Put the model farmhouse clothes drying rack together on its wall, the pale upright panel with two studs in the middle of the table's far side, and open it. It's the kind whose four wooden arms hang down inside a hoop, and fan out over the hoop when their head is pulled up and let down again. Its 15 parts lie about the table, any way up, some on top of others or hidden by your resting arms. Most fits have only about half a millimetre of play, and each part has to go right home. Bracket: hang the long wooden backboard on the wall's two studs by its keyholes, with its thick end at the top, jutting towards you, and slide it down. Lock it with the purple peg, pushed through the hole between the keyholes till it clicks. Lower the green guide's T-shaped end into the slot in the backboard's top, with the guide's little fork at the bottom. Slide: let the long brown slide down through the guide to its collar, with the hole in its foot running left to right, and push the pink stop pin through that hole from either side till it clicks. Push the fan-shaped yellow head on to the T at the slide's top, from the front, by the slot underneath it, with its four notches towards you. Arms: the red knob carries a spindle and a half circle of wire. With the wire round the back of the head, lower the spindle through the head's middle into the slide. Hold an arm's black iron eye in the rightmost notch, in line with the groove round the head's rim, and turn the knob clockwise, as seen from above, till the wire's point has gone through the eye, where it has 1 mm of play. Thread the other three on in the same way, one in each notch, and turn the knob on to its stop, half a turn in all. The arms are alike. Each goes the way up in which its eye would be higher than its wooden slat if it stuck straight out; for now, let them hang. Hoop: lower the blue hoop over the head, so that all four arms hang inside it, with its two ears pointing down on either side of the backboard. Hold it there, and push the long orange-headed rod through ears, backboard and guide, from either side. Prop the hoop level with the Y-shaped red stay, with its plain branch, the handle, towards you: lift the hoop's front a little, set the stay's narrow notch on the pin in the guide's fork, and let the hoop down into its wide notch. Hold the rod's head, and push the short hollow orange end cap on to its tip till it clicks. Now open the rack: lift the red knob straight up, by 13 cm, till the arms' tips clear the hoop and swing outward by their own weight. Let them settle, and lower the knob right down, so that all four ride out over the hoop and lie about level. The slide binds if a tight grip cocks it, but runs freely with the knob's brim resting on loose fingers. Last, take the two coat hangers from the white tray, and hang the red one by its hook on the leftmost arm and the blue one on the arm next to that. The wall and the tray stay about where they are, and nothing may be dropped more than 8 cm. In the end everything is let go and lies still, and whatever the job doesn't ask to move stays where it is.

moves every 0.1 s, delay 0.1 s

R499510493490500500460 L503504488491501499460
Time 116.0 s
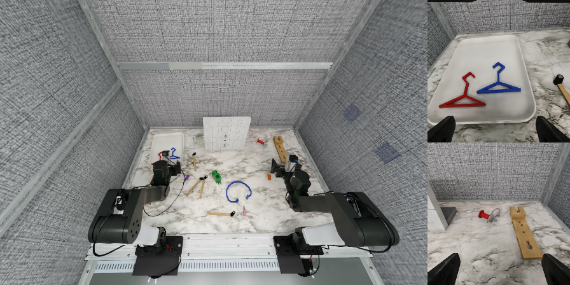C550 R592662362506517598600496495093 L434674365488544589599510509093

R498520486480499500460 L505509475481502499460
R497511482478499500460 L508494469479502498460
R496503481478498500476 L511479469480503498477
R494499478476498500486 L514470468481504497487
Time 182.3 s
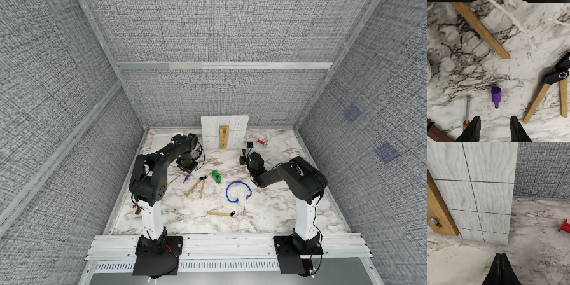C550 R545675389484525595599500517002 L461680351492599492585503448035

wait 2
L500510503502500499500
L500519505503499500500
L499527502
L497532496499500501500
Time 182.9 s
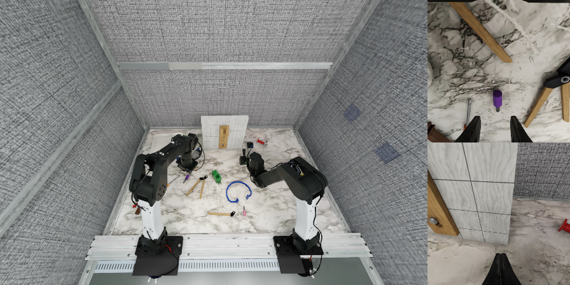C550 R545675389484525595599500517002 L461682352492599493586503448035

L497526496
L498519498
L499513499
L499511499
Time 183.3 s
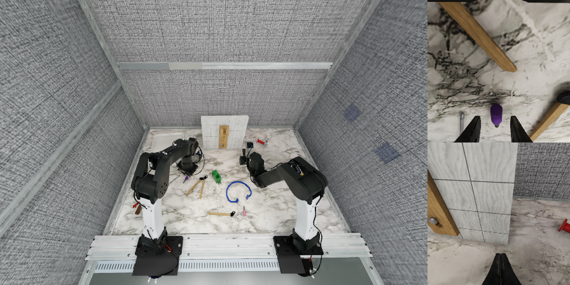C550 R545675389484525595599500517002 L460689351491599491586503449035

L499510498
L499510497
L498510496
L498509495
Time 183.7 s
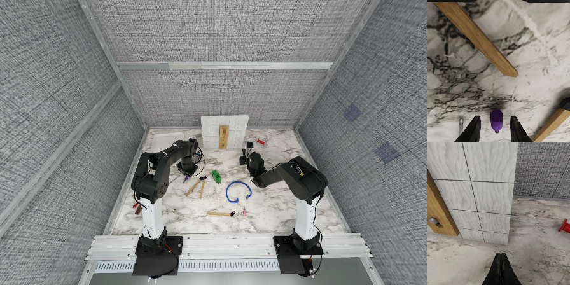C550 R545675389484525595599500517002 L460691351492599493586503449035

L498508496
L499507496
L499506496
L499506496
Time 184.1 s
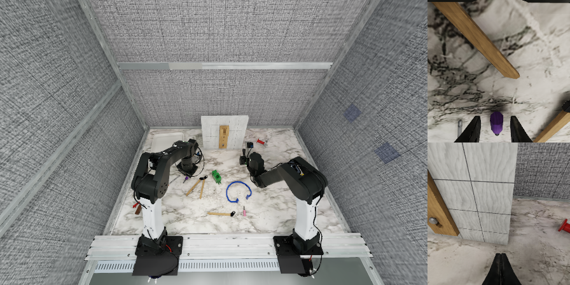C550 R545675389484525595599500517002 L460691351492599493586504449035

L498506496
L499504497
L500502498
L500501500
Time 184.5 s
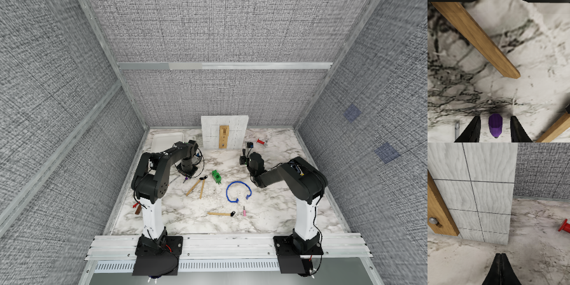C550 R545675389484525595599500517002 L460693350491599492586503449035

hold
L500500500499500500465
L500500500499500500465
L500500500499500500487
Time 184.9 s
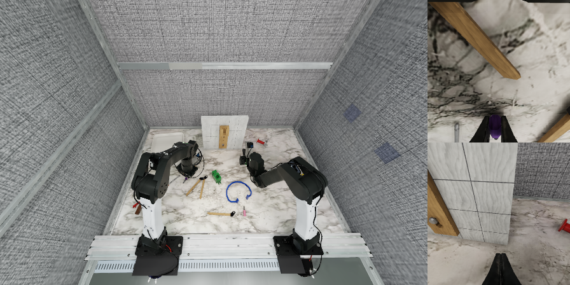C550 R545675389484525595599500517002 L460693350491599492586504449014

L500500500499500500488
L500500500499500500488
L500500500499500500488
hold
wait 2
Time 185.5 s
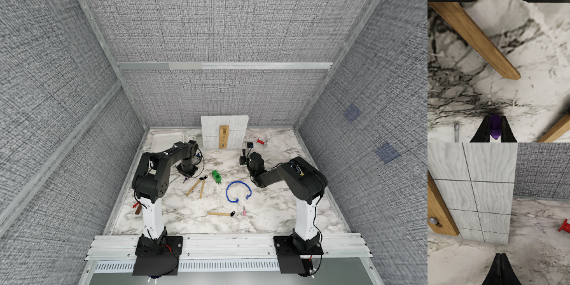C550 R545675389484525595599500517002 L460693350491599491586503449013

hold
R490508497492485495500 L503487501501503498490
R481515494485470491500 L506475503502506495490
R480511495482460490500 L516462516512513488490
R485500498484458492500 L525452530522519481490
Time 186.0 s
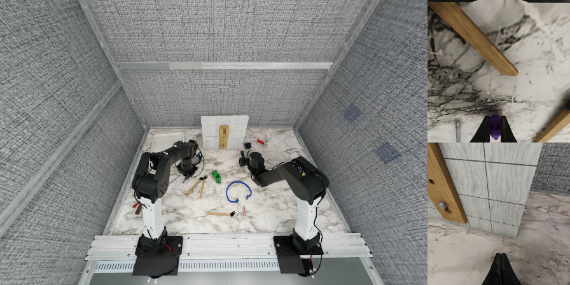C550 R542679388471535589595498531002 L460692350492599491584502446013

R488489502487460494500 L534445538533526476490
R489485502489463495500 L539443542540531473490
R491486502493471497500 L543451537543536475490
R494487501496479498500 L547458537545538477490
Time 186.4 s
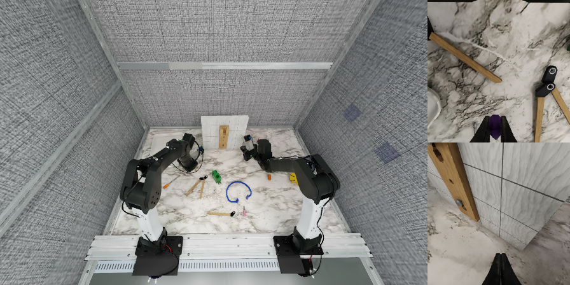C550 R540674393447545571579498561002 L467680358512598515570502428013

R496496496496487499500 L552461536547540478490
R497502495497492499500 L556459536549541479490
R499503496498495500500 L558455534551541479490
L559451531553541480490
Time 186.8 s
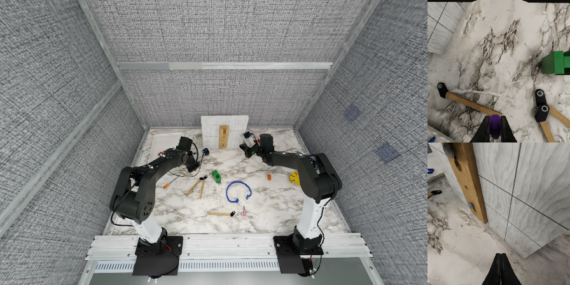C550 R539672393438548563571499571002 L478678364539585536543518411013

L557449529555540481490
R502500501 L556449526556540482490
R502499502 L553456523556538484490
R501499502 L550463517555536487490
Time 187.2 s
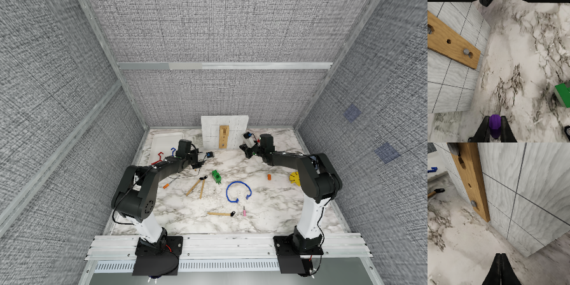C550 R539672393437548561570499572002 L490672372565559548517550415013

R500499502 L546466511555533489490
L545464508555531490490
R500502501 L542464504554529490490
R500503500 L540465502553527491490
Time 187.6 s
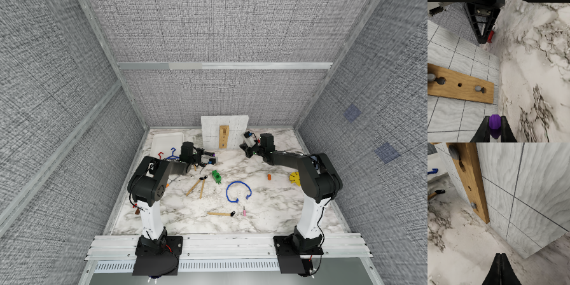C550 R539671393437547561569499572002 L502674377584531544500582443013

R500503500 L537464504551525491490
R500503500 L535463503549523491490
R500502500 L530468501541520493490
L525474499534517494490
